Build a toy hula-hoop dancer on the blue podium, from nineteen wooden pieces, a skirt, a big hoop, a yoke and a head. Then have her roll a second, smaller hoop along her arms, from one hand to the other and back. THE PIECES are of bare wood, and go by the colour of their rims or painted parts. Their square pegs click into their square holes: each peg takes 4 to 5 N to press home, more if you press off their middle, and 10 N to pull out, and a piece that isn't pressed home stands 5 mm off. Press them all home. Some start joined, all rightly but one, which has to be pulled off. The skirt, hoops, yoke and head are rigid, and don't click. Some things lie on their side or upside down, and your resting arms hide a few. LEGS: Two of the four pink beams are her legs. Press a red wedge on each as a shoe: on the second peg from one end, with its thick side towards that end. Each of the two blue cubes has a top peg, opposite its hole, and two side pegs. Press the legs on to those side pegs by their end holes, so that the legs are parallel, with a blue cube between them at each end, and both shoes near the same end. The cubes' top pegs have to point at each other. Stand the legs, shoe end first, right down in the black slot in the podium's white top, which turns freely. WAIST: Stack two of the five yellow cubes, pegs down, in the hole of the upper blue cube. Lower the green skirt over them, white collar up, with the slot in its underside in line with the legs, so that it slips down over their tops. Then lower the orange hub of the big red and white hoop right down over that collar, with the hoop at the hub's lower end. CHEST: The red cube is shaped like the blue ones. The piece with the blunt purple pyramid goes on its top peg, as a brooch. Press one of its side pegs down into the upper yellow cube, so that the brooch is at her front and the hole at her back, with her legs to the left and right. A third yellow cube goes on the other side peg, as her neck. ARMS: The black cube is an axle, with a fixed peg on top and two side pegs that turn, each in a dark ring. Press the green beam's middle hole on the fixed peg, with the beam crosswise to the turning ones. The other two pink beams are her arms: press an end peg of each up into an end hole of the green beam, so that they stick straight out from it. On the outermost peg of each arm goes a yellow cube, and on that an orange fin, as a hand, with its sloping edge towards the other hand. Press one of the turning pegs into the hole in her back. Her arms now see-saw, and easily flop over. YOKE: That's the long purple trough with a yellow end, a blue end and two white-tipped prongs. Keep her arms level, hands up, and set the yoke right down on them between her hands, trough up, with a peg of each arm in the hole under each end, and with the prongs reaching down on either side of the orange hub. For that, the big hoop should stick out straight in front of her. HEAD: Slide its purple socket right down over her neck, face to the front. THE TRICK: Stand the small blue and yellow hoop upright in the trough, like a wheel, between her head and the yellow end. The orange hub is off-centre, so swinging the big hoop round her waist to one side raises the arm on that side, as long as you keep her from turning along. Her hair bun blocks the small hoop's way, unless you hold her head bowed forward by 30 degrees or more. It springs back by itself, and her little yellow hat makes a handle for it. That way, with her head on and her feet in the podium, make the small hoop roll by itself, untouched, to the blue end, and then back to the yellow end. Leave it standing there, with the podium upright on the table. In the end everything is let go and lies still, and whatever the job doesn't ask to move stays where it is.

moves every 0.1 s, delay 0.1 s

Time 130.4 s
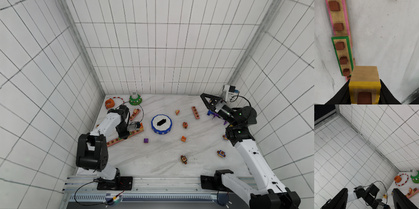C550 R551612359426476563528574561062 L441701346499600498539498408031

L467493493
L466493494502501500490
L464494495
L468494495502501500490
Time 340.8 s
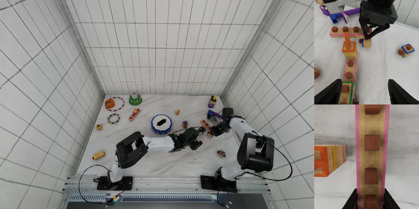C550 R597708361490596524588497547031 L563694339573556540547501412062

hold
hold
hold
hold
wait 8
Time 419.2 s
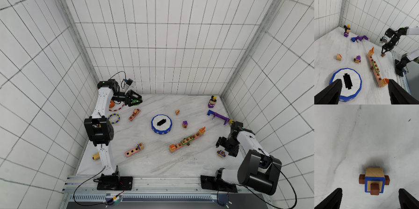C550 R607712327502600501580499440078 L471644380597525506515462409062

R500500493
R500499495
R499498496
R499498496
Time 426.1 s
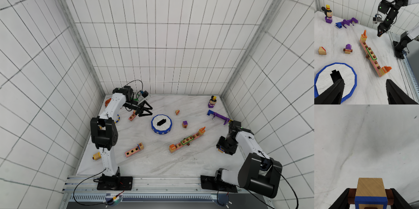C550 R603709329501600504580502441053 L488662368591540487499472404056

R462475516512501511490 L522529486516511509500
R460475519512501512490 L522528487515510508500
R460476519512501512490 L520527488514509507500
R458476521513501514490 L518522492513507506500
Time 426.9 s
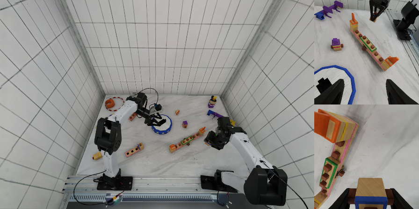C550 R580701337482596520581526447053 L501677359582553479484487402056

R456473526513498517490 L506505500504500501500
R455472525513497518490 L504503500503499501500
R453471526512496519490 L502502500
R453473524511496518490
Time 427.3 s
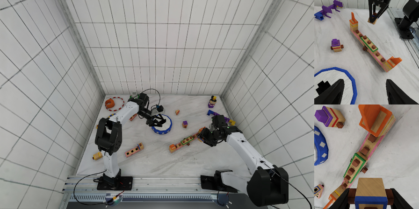C550 R568698342469591527578541453053 L503678359582553480483489402056

R452473524510495519490
R451473523510494520490
R452472523509494520490
R450471522509493520490
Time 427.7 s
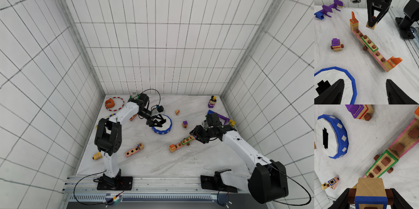C550 R557696346457585529574552458053 L503678359582554481484489402056

R449470522508492521490
R451470520508491521490
R450470519507490521490
R448469518507489521490
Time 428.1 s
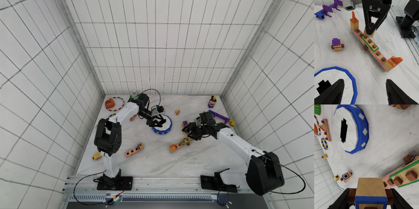C550 R543694351441576527568565465053 L503678359582555481484490402056

R451469516507489520490
R452470515506488520490
R455470513505489520490
R458471512505489519490
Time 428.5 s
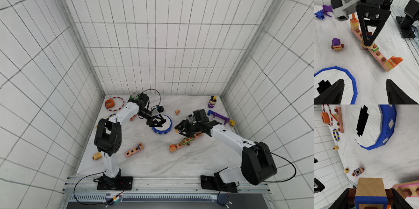C550 R530692355429567521561574472053 L503679359582555481484490402056

R468473508505491516490
R472474507505491514490
R474475506505492513490
R475477506504492512490
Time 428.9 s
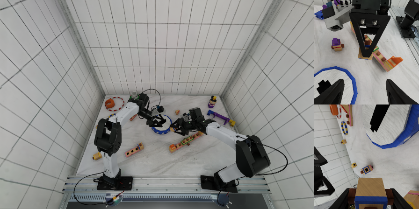C550 R522691357421560516555580475053 L503679359582555481484490402056

R477479504504492511490
R480479504504493510490
R483479503504494509490
R484480503504494509490
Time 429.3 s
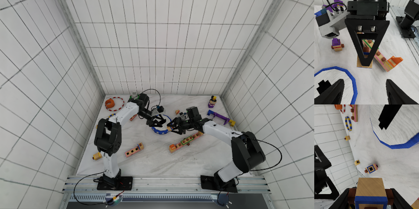C550 R517690358417555512551583477053 L503679359582555481484490402056

R484480503504494509490
R483481503504494509490
R486482502504495508490
R488481502504496507490
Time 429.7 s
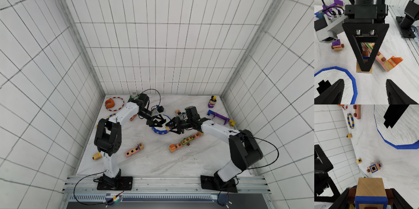C550 R514690359415552509549584478053 L503679359582555481484490402056

R491481502505496506490
R492481502505496506490
R492482502505497506490
R492483501504497505490
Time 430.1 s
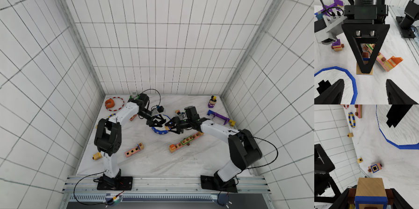C550 R514690359415551509549585478053 L503679359582555481484490402056

R493483501504497505490
R493484501504497505490
R493484501504497505490
R493484501504497505490
R493484501504497505490
R493484501504497505490
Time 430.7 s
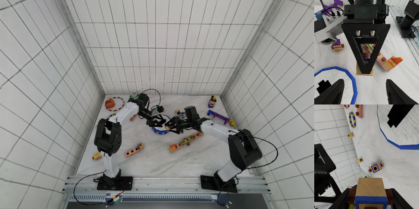C550 R513690359414551509548585479053 L503679359582555481484490402056

R494485501504497505490
R496488501503498504490
R498492501
R499495500
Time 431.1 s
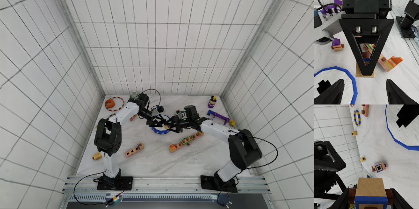C550 R512687359413548508546587482053 L503679359582555481484490402056

R500496500
R500496500
R500496500
R500496500
R500497500
R500496500
R500496500
R500497500
R500497500
R500497500
R500498500 L504505499
R500500500 L509510498499501499500
L513513498
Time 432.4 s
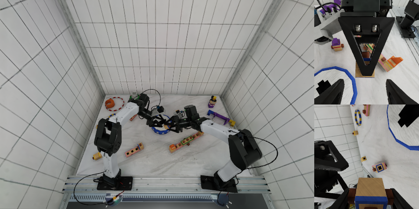C550 R512686359412547508545587483053 L503679359582555481484490402056

L515511499
L513511501
L511510502
R501501499 L507508504
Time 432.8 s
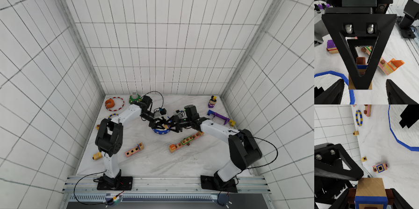C550 R512686359412546509545588483053 L507682357582554480482490402056

R501502499 L507508504
R501502499 L507509503
R501502499 L506509502
R501502499 L506511502
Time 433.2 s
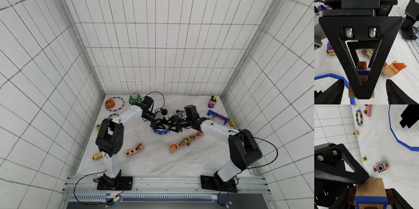C550 R512686359412546509545588483053 L509682357582553480482491402056

R501502499 L506511503
R501502499 L505511503
R501502499 L503510503
R501502499 L502509504
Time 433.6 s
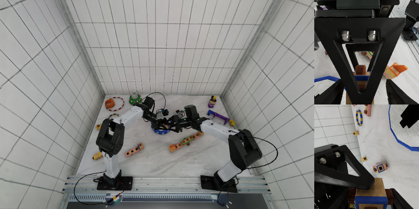C550 R512686359412546509545588483053 L511683356583553480482491402056

R501502499 L501509503
R501502499 L500509503
L500509503
L500509503
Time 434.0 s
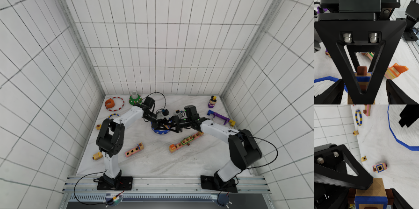C550 R512687359412547508545588483053 L511683356583553480482491402056

L500509503
L500509503
L500509503
L500509503
L500509503
L500509503
L500508503
L500505502
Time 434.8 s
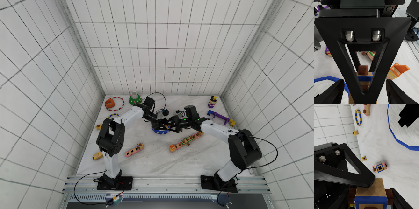C550 R512687359412547508545588483053 L511684357582553480483490402056

L500502501
hold
hold
L500500500500500501460
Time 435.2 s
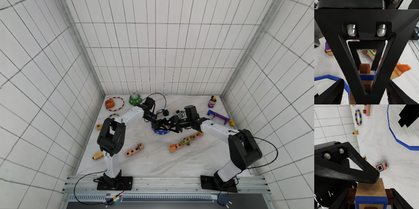C550 R512687359412547508545588483053 L511685357582553480483489402056

L500500500500500501460
L500499500500500501463
L500499500500500501470
L500499500500500501470
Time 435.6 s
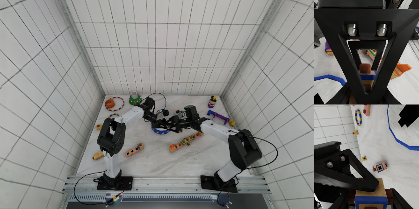C550 R512687359412547508545588483053 L511685357582554480483489402031

L500499500500500501470
R500499500500500499514
R500499500500500499513
R500499501500500499512
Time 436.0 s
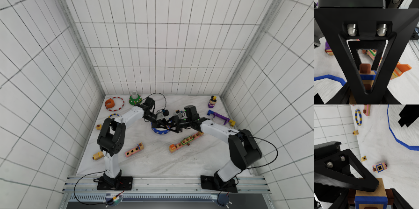C550 R512687359412547508545588483059 L511686357582554480483489402031

L500498501
L501497502
L501496502
L501496502
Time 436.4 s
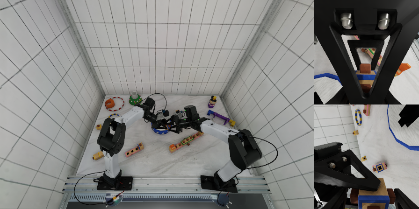C550 R512687359412547508545588483065 L511686357581555480483488402031

L501496502
R500498501 L501496502
R500499502 L501497502
L501497502
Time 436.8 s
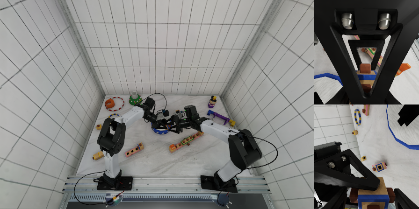C550 R512687359412547508545587482065 L511686357581555480483488402031

L501497502
L501497502
L501497502
L501497502
L501497501
L500498501
hold
